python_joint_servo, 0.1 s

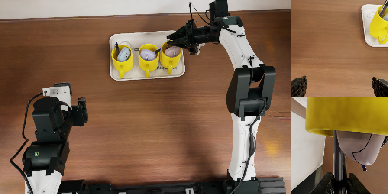R joints 1 142 123 -50 -66 106, 524 -76 153, 11 92 -38, -99 8 -11, 13. L joints 0 48 37 -29 0 0, 280 256 205, 78 2 -63, 2 -100 0, 69. Camera 24 31 907, 35 -1 -94, -3 -100 -1
right.servo_j([0.025, 2.472, 2.143, -0.864, -1.157, 1.850])
right.gripper.move(0.013)
left.servo_j([0.006, 0.837, 0.650, -0.505, -0.003, 0.003])
left.gripper.move(0.069)

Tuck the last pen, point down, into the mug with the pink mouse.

right.servo_j([0.022, 2.483, 2.152, -0.865, -1.157, 1.840])
right.gripper.move(0.000)
